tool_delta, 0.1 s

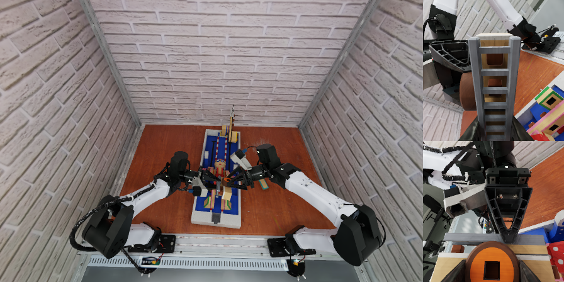R 77 641 310, -94 28 -17, 4 62 78, 51. L 29 672 313, 97 14 -19, -22 77 -60, 31. Camera 890, 1 78 63, 100 -1 0

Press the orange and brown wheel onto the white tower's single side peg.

R499501501500499501517 L501501499500500500469
